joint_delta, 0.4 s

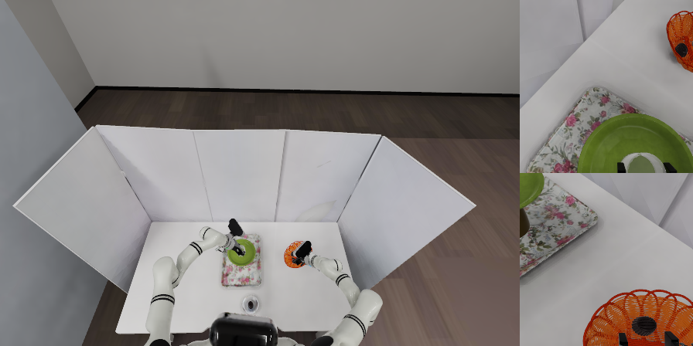R joints 35 79 -133 -62 -92 -33 143, 479 -269 86, 48 29 -83, 68 -72 14, 43. L joints -71 -97 127 42 96 58 -153, 489 38 149, 23 -35 -91, -83 -56 0, 43. Camera -51 -27 1339, 67 -2 -74, 0 -100 3

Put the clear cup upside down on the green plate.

R511504480505455519524499 L502489499484498491513498
